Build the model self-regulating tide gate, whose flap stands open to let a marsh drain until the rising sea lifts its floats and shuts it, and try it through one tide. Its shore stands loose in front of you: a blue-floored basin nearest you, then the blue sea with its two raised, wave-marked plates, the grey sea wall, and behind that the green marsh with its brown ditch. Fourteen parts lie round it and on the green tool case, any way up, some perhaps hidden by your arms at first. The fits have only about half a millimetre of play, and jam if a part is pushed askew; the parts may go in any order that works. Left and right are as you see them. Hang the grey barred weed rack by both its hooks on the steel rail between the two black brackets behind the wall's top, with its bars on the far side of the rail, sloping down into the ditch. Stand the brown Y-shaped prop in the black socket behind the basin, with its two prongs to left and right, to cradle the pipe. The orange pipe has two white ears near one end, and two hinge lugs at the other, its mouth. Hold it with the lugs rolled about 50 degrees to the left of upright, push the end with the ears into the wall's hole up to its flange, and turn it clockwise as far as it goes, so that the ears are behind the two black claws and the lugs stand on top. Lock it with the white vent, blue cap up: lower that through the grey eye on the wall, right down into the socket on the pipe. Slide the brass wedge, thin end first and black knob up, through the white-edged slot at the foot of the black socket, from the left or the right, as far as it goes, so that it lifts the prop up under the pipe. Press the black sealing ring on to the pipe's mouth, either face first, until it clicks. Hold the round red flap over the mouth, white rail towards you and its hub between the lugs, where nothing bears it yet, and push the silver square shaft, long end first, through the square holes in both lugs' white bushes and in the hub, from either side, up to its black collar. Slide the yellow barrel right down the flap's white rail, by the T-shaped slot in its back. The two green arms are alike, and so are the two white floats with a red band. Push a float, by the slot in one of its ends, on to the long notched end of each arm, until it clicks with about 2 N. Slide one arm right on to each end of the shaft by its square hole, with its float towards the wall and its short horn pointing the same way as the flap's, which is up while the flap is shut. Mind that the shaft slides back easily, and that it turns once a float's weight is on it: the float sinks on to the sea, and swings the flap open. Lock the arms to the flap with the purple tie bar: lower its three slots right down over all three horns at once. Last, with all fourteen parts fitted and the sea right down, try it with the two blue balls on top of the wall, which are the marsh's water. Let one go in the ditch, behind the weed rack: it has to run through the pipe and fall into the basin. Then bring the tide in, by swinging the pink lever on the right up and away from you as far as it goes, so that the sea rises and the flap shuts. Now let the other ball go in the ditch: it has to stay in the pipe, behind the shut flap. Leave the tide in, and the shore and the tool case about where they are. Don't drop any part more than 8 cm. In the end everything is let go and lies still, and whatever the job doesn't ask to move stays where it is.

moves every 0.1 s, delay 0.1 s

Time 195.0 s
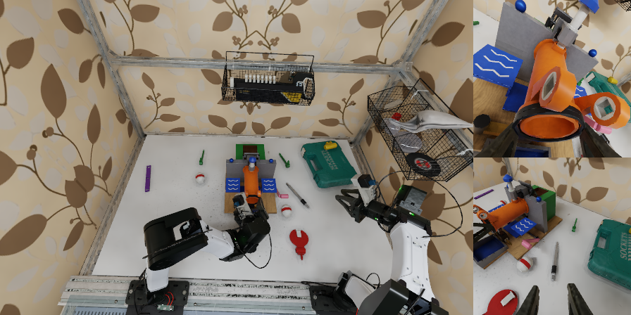C550 R590668348443541571578501562030 L517694356513522597586450499065

L500500502
R496503497493503503500 L500500502500500501514
R493505494486506505500 L500499502500500500506
R483511488475508506500 L501500500500500500515
R473515482467510507500 L503500493500501500507
R465523475460511505511 L502500488500501500505
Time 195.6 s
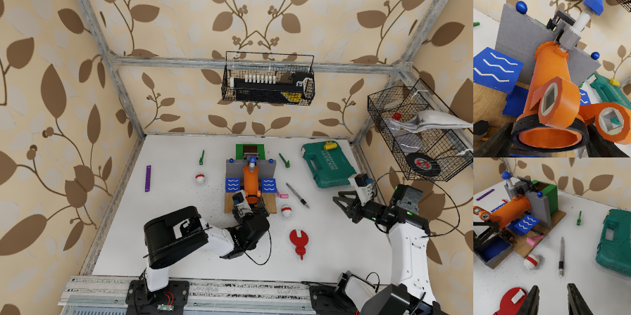C550 R586669346443548567580512559030 L516694359512522597586449500077

R463531468455514503511 L500500485
R467538461453517497520 L498499477500500501500
R472540456454520491514 L496498469499500502500
R482540455460524484520 L494491466498502504500
R490540456466526479514 L493484469498504506500
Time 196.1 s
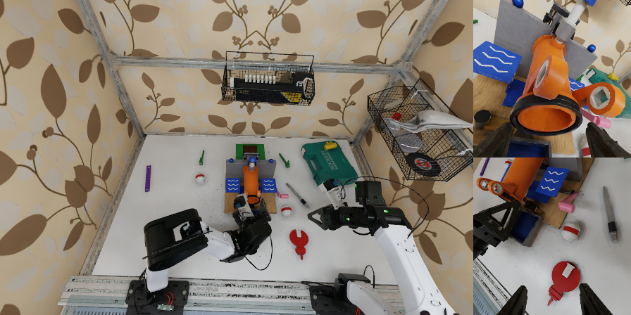C550 R567680333446576537582539542057 L518694354515523596588452498080

R501539461475529475508 L490477478497506507500
R509539466482531473500 L487477485496508510500
R513535476493532473500 L486483491494509513500
R514531485503532474500 L486489493494511514500
R513530494509528478500 L485496496493510515500
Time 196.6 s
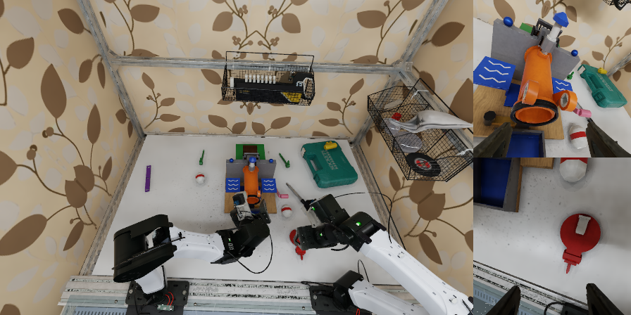C550 R559692316475595520596522516067 L516683349521527594589456492080

R512530502513525482500 L487497496494510514500
R512524508512519487500 L488498495494510513500
R510518510511514491500 L489497496495510512500
R507508511509510496500 L489496496495510511500
R505503510507506497500 L489495496495510510500
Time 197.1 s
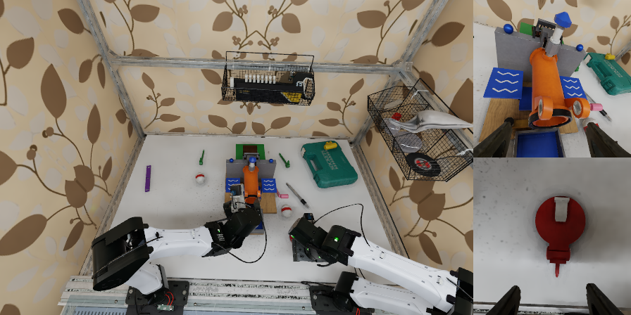C550 R561703312498596528600503498067 L511681352525536590594468486080

R504501508506504497500 L490495495496509509500
R504500507505503497500 L490494495496509508500
R505501506504502497500 L491494495496509507500
R505501506504502497500 L490494495496509507500
R504501504503501497500 L490493495497509507500
